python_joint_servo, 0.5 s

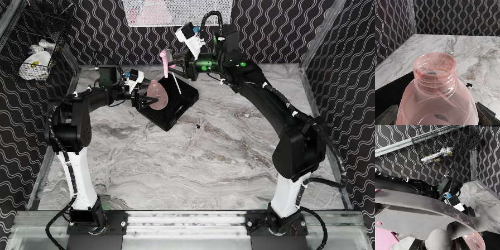R joints 26 108 103 -13 -52 0, 413 43 350, 18 97 -18, 94 -23 -25, 31. L joints -1 126 84 -3 78 44, 472 130 140, 13 -98 -15, -99 -13 1, 78. Camera -102 -22 852, 51 2 -86, 0 -100 -2
right.servo_j([0.454, 1.882, 1.791, -0.221, -0.904, -0.005])
right.gripper.move(0.031)
left.servo_j([-0.021, 2.198, 1.469, -0.059, 1.366, 0.765])
left.gripper.move(0.078)

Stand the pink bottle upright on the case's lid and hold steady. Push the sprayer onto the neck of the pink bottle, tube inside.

right.servo_j([0.471, 2.236, 2.172, -0.013, -1.053, -0.019])
right.gripper.move(0.019)
left.gripper.move(0.066)
